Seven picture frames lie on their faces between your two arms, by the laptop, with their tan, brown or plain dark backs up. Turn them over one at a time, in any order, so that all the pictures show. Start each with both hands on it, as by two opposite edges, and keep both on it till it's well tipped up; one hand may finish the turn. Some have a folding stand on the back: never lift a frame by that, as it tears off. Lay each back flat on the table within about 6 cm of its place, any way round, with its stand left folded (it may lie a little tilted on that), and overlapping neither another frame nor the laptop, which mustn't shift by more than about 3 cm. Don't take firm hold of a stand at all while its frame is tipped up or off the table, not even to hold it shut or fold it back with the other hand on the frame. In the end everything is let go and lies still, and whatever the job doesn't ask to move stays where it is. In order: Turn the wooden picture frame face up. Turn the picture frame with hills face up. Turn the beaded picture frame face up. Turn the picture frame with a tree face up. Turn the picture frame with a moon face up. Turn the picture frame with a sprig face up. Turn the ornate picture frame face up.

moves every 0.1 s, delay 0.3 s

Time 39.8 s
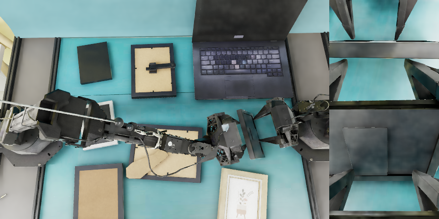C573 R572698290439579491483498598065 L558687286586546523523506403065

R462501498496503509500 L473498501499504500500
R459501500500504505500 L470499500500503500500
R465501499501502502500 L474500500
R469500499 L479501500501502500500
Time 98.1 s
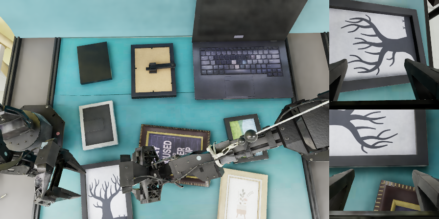C573 R470690254437577492486499599065 L438682251574561471502456410065

R496487540496502502500 L505500537499493500500
R497487542496502503500 L507502543505490501500
R497488530497503503500 L504502529505493502500
R498488530497503504500 L501502524506496505500
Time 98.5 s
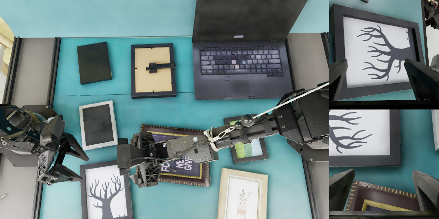C573 R469690265438578490486501599065 L440681262576556466504444417065

R500488532498502505500 L498502524508498508500
R500488527498502504500 L500500522506497507500
R499488530498504504500 L498498519507499510500
R500489528499503504500 L494498516508503515500
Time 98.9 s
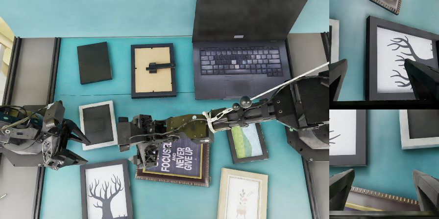C573 R468690276436576490487503599065 L440683273576560476513450414065

R500488527499502505500 L490501520510503518500
R501489526499503505500 L488503522510503520500
R501489525499504504500 L485507521510503520500
R501490523500503504500 L484509521510502520500
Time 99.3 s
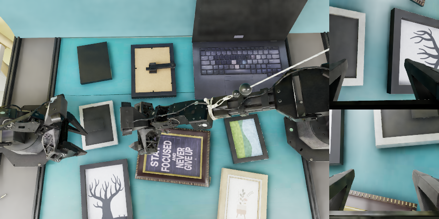C573 R468690286434574490488503599065 L437685280566573483520460410065

R501492520500503504500 L485510520510502518500
R502495518500503503500 L487509519509503515500
R502496515500503503500 L491507516508503512500
R502496512500502502500 L493506514506502509500
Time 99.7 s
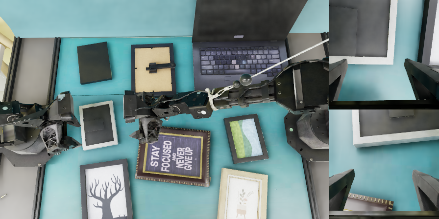C573 R468690294431572492490502600065 L430689287546589491525477406065

R501497510 L496504511506502507500
R502498510500502501500 L497503509504501506500
R502500508 L498502508504502506500
R502500506 L500500506503502504500
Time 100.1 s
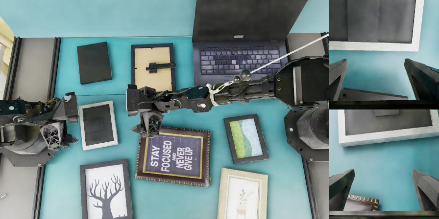C573 R469690299430571494492501600065 L426693291532595498524490403065

R503501506 L501500506503501503500
R503503507500502500500 L501500506503501503500
R503503509 L500501506503502504500
R502502506 L501500504502501503500
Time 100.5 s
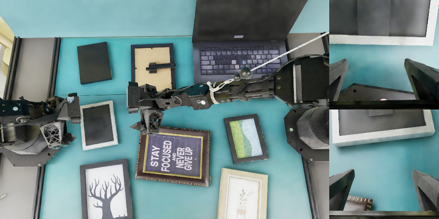C573 R469691301429570495493500600065 L423696294525597502522496403065

R503503504 L503498503
R502502502 L505497502
R502501503 L505497501
R502502501 L505497501
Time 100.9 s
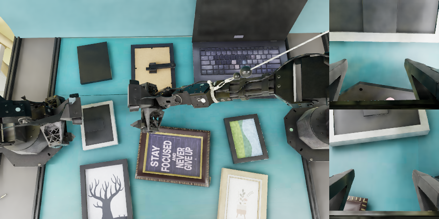C573 R469691303429570496494500600065 L422697295522598504521500402065

R502501502 L505496501
R501501502 L504497501
L502498501
hold
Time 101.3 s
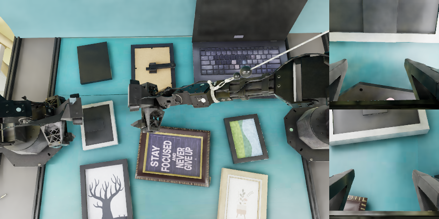C573 R469691303429570496494500600065 L422697295521598504521500402065

hold
hold
hold
hold
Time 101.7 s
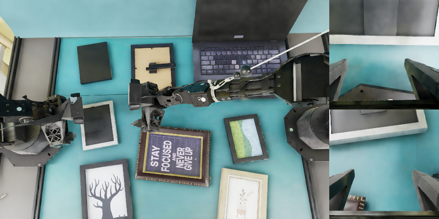C573 R470691303429570496495500600065 L423696295522598504521500402065

L501507500
L501513500
L500516500
L497517499500500500500
L497514499500501499500
L497511499
L499507499500500498500
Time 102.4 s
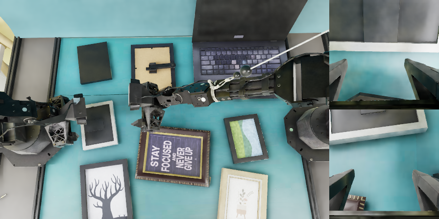C573 R470691303429570496495500600065 L424700296522597505521500402065

L500505500500500496500
L501504500500500496500
L501503501500500496500
L502503501501501496500
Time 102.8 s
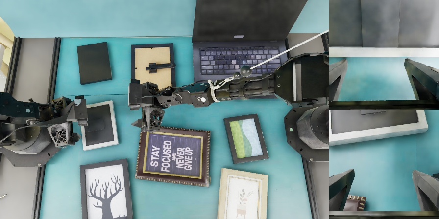C573 R470691303429570496495500600065 L425702296525597505520499402065

L502503501501501496500
L502503500501501497500
L502503501501501497500
L502503501501501497500
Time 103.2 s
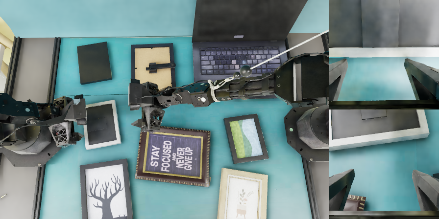C573 R470691303429570496495500600065 L428702296532595505518499402065

L501503501501501498500
L501503501501501498500
L502503501501501498500
L497502500500500500500
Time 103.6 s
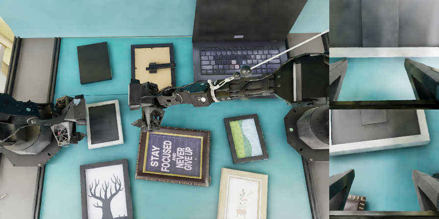C573 R470691303429570496495500600065 L430702297536593506517500401065

L492501499499499502500
L491490498498500502500
L492479499
L496482500
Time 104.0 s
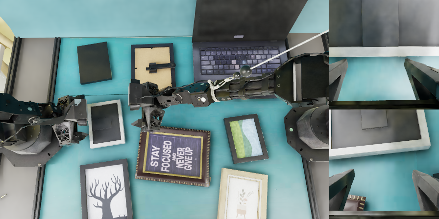C573 R470691303429570496495500600065 L431702297537593506516501401065

L498491500
L499498500
hold
hold
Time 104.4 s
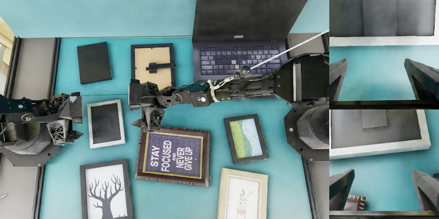C573 R470691303429570496495500600065 L429697297536593505515499401065

hold
R496504499 L501499500500499497500
R492507500 L501499500500499495500
R491504500 L500500500499499496500
R489501499 L498503500500499497500
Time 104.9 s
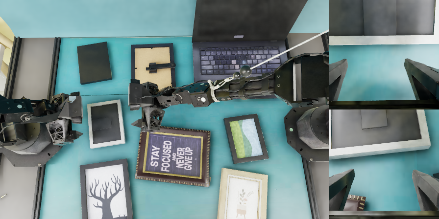C573 R470692303429570496495500600065 L429696297536593505515499401065

R489501499500500501500 L498504499500499497500
R489501498 L498504498
R490502497 L497505498500499497500
R492499497 L497504499
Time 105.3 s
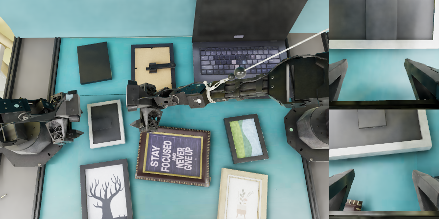C573 R468695304430571497495500600065 L430695298541591506516499401065

R492498496499499501500 L497504499
R491498497 L497504499501500499500
R491499497 L497504498501500498500
R493498497 L498503499
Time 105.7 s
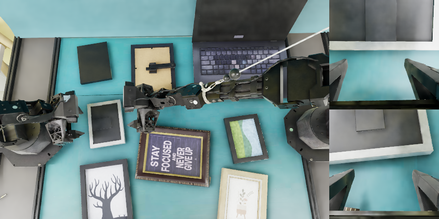C573 R466697304430571497494499600065 L430696297544589506517498401065

R495496497 L499502499
R496495497
R496495497
R496495497
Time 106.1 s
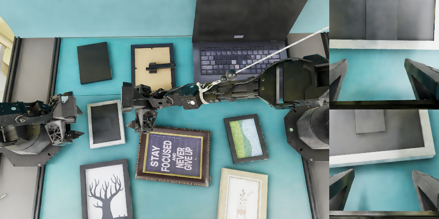C573 R464698304430571496494500600065 L429696297546588507518499402065

R497495497
R497496498
R498497499
R499498499
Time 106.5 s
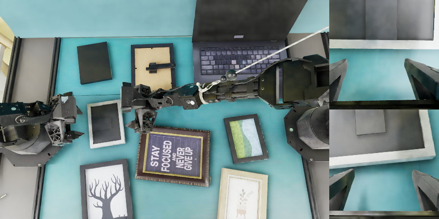C573 R464697304430571496494500600065 L429697297546588507517499402065

hold
hold
R500506500501499500500 L501505500500500502500
R500511500501499499500 L501509500
